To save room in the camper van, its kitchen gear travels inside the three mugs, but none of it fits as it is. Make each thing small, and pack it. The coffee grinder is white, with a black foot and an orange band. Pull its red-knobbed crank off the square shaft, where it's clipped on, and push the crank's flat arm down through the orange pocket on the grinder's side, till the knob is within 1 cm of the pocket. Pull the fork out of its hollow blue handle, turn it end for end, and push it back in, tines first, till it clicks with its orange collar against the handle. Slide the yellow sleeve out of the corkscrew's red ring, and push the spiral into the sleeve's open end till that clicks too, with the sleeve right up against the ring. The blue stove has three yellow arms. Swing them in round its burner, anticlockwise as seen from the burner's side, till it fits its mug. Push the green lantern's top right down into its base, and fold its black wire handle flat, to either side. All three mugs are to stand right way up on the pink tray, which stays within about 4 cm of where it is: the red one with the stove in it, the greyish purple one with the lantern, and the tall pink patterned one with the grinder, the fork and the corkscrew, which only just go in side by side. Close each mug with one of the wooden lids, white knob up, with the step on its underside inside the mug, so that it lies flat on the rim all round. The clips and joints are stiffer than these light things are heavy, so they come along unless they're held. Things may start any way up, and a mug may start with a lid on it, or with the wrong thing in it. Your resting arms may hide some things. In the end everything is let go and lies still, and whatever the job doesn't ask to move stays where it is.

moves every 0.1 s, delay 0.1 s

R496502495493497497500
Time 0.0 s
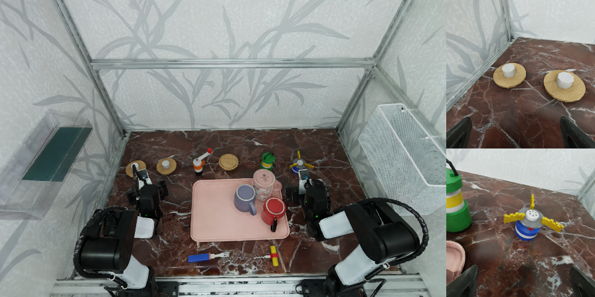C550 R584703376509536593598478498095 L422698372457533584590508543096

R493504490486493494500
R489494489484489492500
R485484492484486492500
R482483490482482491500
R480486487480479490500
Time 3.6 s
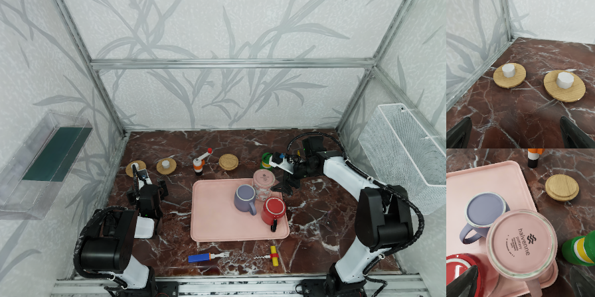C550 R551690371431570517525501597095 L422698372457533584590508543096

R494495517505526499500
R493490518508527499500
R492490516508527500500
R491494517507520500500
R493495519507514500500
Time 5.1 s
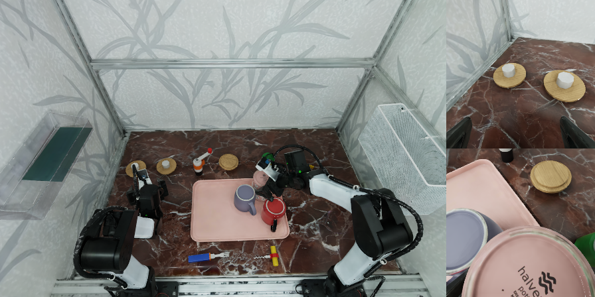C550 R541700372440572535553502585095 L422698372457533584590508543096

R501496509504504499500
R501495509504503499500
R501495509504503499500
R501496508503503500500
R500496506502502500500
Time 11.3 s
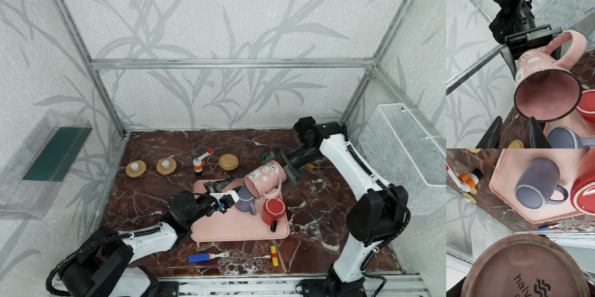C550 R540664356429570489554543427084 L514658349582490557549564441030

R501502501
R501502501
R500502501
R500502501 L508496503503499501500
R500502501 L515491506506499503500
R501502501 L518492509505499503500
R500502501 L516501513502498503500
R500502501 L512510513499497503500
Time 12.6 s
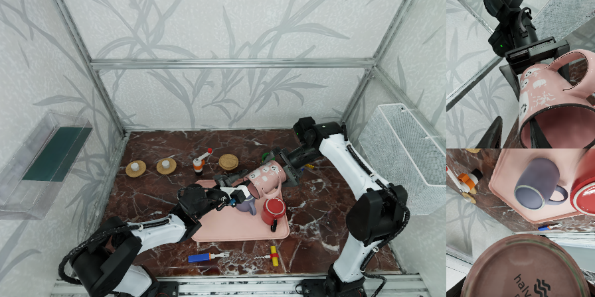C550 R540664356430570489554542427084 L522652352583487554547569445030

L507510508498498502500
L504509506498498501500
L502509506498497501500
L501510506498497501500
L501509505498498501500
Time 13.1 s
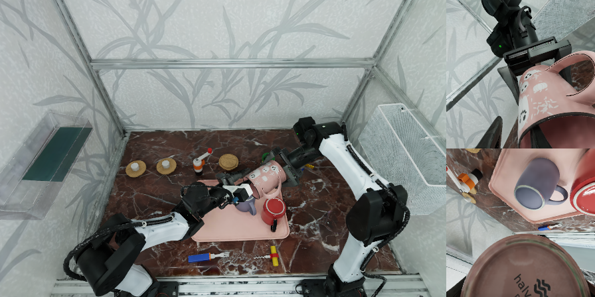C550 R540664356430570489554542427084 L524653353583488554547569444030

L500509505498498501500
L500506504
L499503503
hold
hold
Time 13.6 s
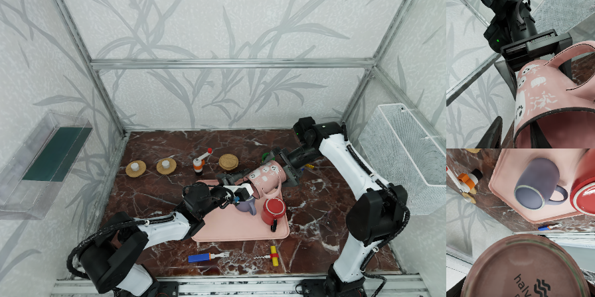C550 R540664356430570489554542427084 L524655354582490556547568444030

hold
L500500500500500500470
L500500500500500500470
L500500500500500500489
hold
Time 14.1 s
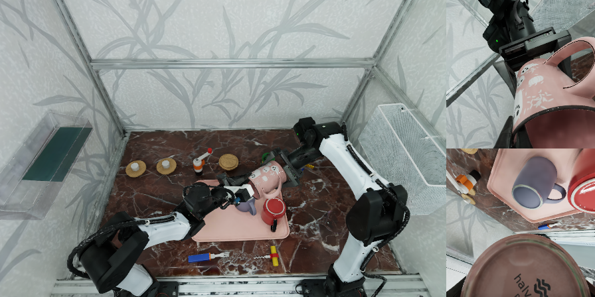C550 R540664356430570488553540425084 L524655354582490556546569445005

R500500502
R500500502
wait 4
R500500501502499500514
R500500501502499500513
R500500501502499500512
L499492499503500498496
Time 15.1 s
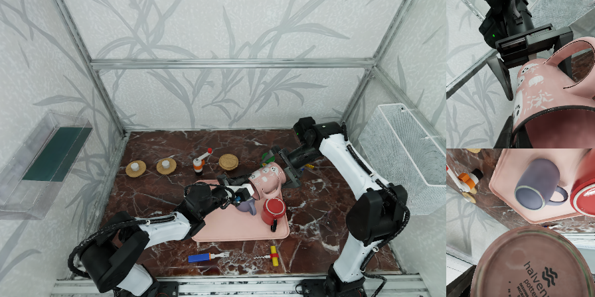C550 R540664356430570489555543428095 L524658355582494557546567441005

R500500499497502500500 L500487497506501498496
R500500499496502500500 L500486496506501498496
R511490494494501499500 L490499491498501501496
R521481489492499499500 L479512485489500504496
R531477501504495496500 L471515480480498505496
R537480512516492493500 L469515479474497506496
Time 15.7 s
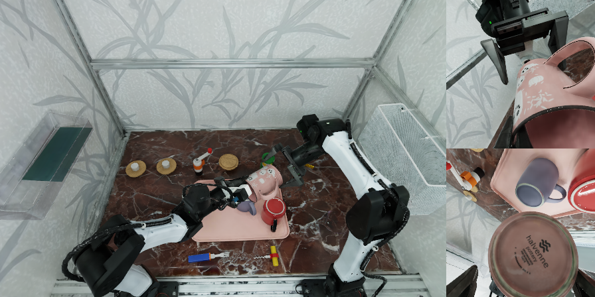C550 R543659357429570490555545429095 L521660353581499558545564438005

R533492506525486487500 L470510482471495505496
R529501498530482482500 L469511485469493505496
R526505490531480479500 L468515487465490506496
R524501487533480479500 L468515488463488506496
R524500490531482480500 L467510488462485506496
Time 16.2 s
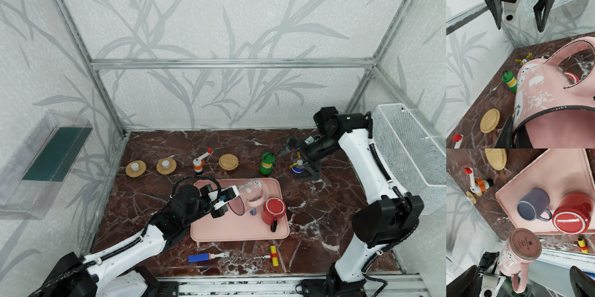C550 R553656359437578502567555451095 L511664345578522559545546423005

R525502493528484481500 L464506487462483505496
R519505500519489485500 L462507485461480506496
R513507504511494489500 L460510483459478507496
R508507506506497493500 L458513480456474509496
R506507504502499495500 L455515478454471510496
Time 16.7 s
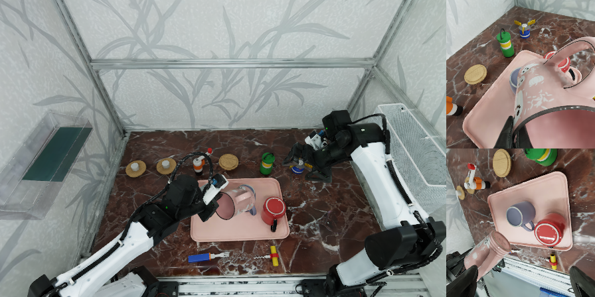C550 R560654354450585517583553481095 L498666341561557555561510422005

R505506502501500496500 L455519479452466513496
R505505502501500496500 L453523478450463515496
R504504501501500497500 L455527480452461518496
R502503501 L457527481455461519496
L462531482459463520496
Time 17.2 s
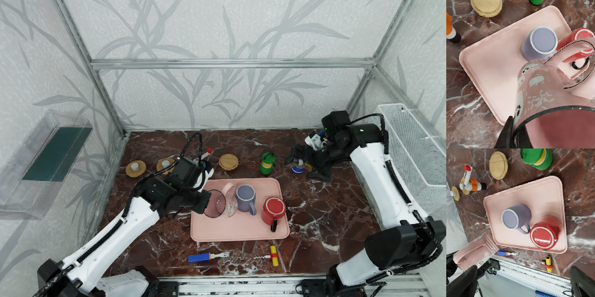C550 R561656355452586518584551482095 L486669339536585538586486451005

L466532483463465521496
L472537482469472520496
L477539481474478518496
L480526480482486513496
R499499499 L482513481487492510496
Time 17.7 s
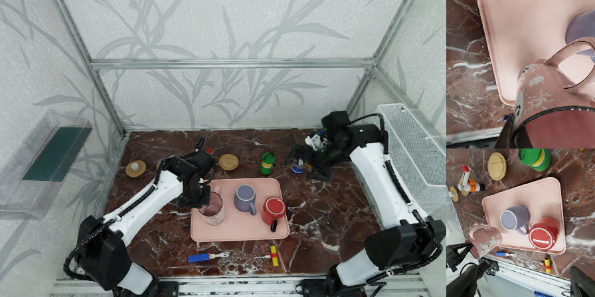C550 R562656355453586518585550483095 L480683339508599509600493494005

L483505480490496508496
L483504480490498508496
L483504480490499507496
L483504480490500508496
L484504481491500507496
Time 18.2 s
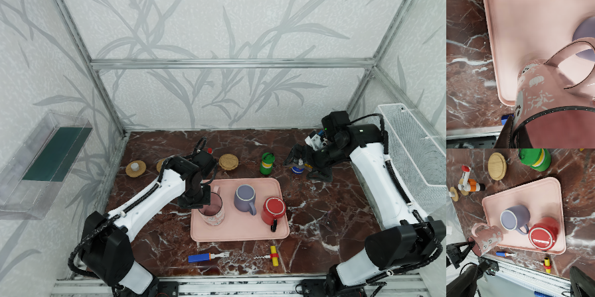C550 R562656355453586518585550483095 L480684339506600507600494500005

L486503482491500507496
L489503485493501505496
L492502488494501504496
L494501492496501502496
L497501495
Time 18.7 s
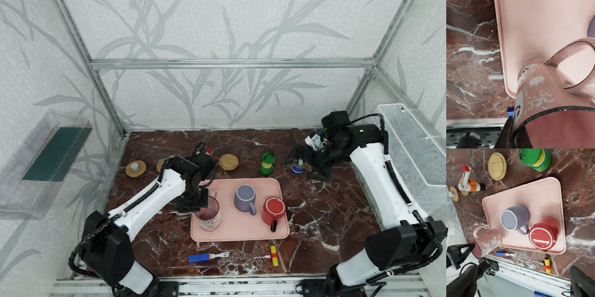C550 R561656355453586518585550483095 L477685336501600501600499501005

L498501498
hold
hold
hold
L500501499500498501496
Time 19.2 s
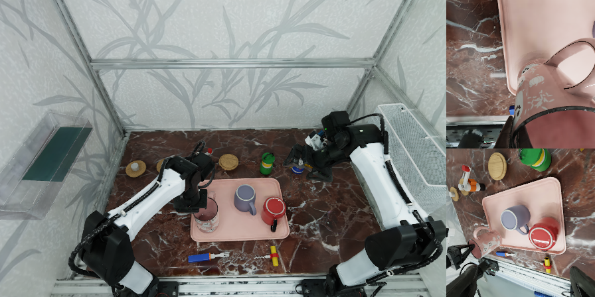C550 R561656355453586518585550483095 L476685335500600500600500500005

L499502499499496502496
L499508499499497502496
L499513499500497502496
L500514499
L501513501
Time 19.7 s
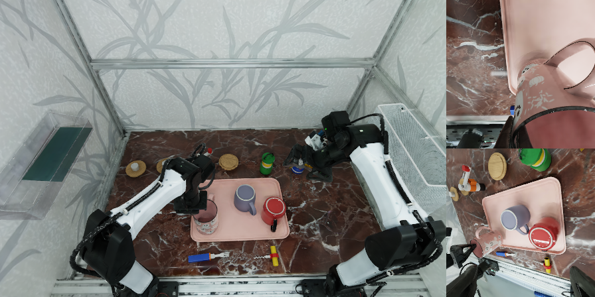C550 R561656355453586518585550483095 L475688334498600498600502501005

L503509504502498500496
L504506505503498499496
L504506505503498499496
L503508504
L502509503
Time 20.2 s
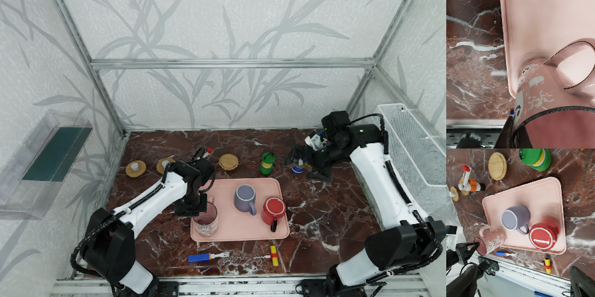C550 R561656355453586518585550483095 L475691334498600498600502502005

L502506503
L503502503
L503500504
L503500503
L502500503
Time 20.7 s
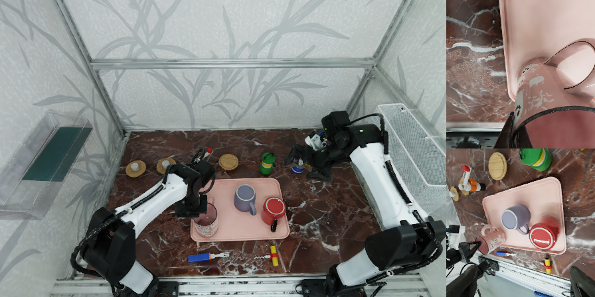C550 R561656355453586518585550483095 L475693334498600498600502502005

L502500502
L501500502
hold
hold
hold
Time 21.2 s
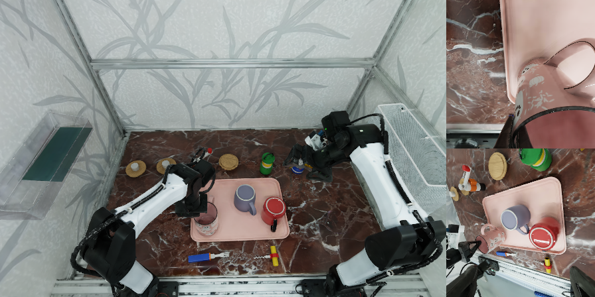C550 R561656355453586518585550483095 L475693335498600499600502504005

hold
hold
L501499499500501500520
L501499500500501500520
L500499500499500500515
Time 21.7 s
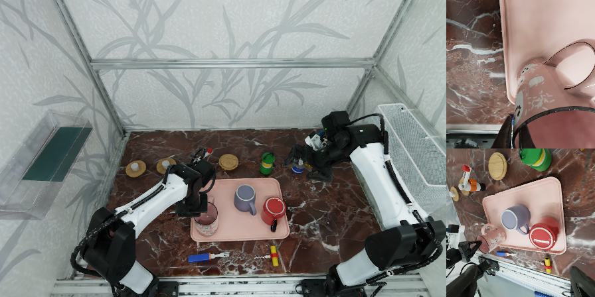C550 R561656355453586518585550483095 L476693335499600500600501504016

hold
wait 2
R500517496487508504500 L497484495497501502500
R500535492475516508500 L494470490495501503500
R504552491461524510500 L494454507507509496500
R507560493453528510500 L493448523519516488500
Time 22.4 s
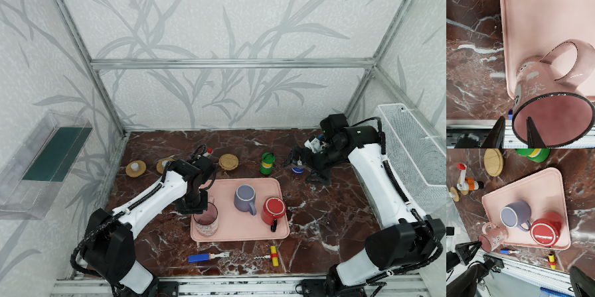C550 R561658354451586514583551476095 L476689335499600500600501504024

R508560497450531508500 L475455531527517488500
R505557496450531507500 L461461537532515489500
R499554492452530506500 L458473536529512494500
R493554490454529504500 L463484533524512499500
R485548485463521503500 L482492525515511500500
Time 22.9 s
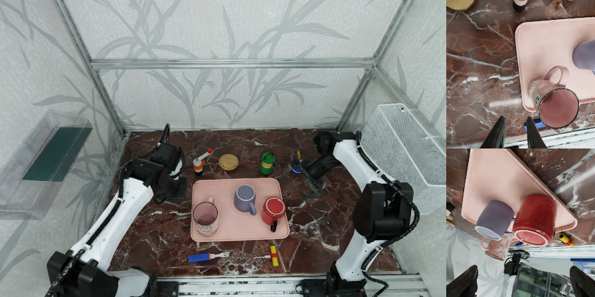C550 R562683353442579482557525422095 L462671346511594531599491492024

R480542484474514501500 L496497517510510500500
R484526489485508501500 L504500509506508500500
R489514494492505501500 L504501506504505499500
R497507500495504501500 L504501504503504499500
R500507499495503500500 L503501504503503499500
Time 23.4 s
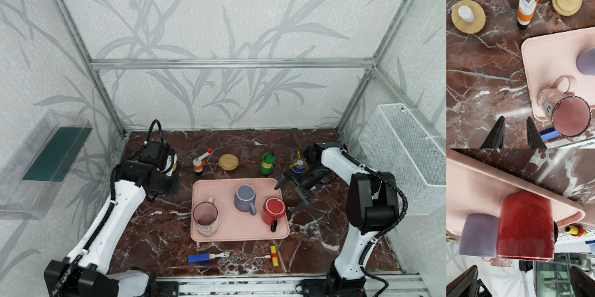C550 R557693349437572472545505411095 L458670350512592538599493485024

R501506497495502500500 L503500503502502499500
R501506496495501500500 L502499502
R501506496495501500500 L501499502
R501505496496500500500
R501502497
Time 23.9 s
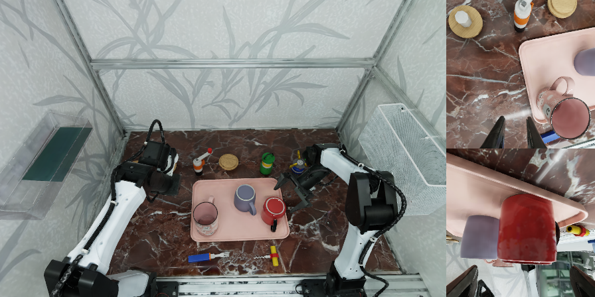C550 R557695349436571471544503410095 L459670351514591540598492482024

R501500498
R501499498
R500499498
R500499498
hold
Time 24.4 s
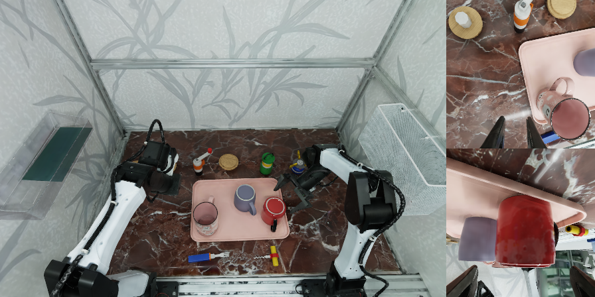C550 R557695348436571470543501410095 L459670351515590540598492482024

hold
hold
hold
hold
R493508501502501500500
R487515501503501500500
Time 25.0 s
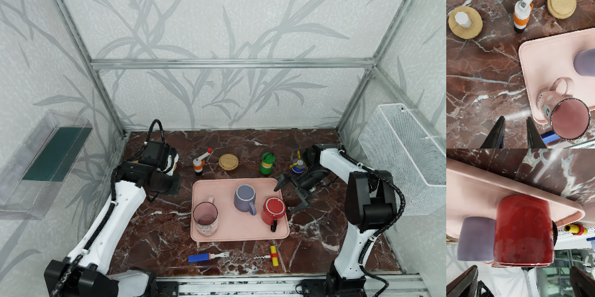C550 R557695348436571469543500410095 L459670351515590540598492482024

R488516502503502500500
R486514502504501500500
R487511503504501500500
R488510501503501500500
R489508501503501500500
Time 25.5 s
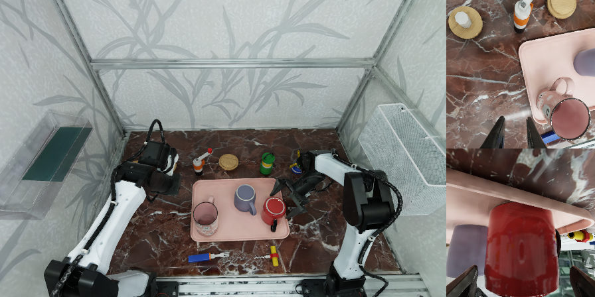C550 R553700346436570469543499410095 L459670351515590540598492482024

R491506502503501500500
R492506502504501500500
R492505502504501501500
R492505501503500501500
R492503502504500501500
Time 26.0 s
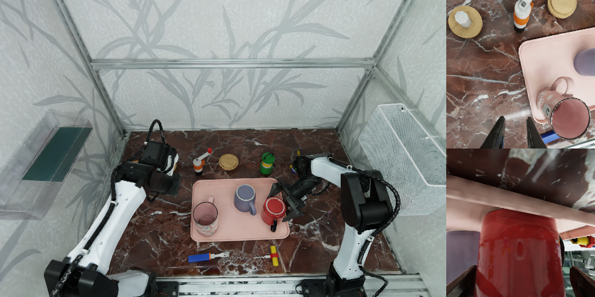C550 R551704344436570468543498410095 L459670351514591540598492482024

R494501503503500500500
R495501503503501500500
R497499504503501500500
R497499504503501500500
R497499504503500500500
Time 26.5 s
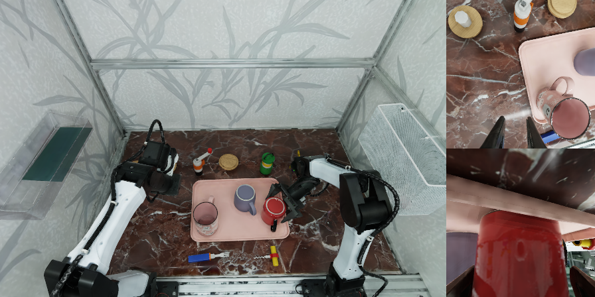C550 R550705343437570468544498410095 L459670351514591540598492482024

R497499504503500500500
R498499503503500500500
R499499503
R500498502
R500497501
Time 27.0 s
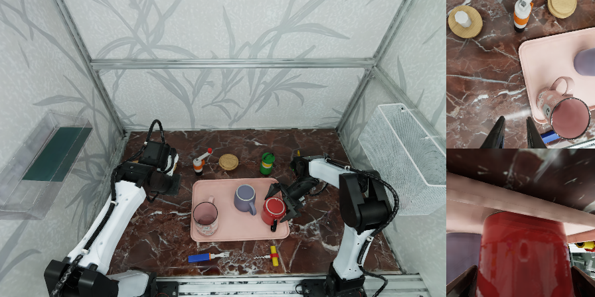C550 R549705344436571469543500410095 L459670351514591540598492482024

R500497500
R500498500
hold
hold
hold
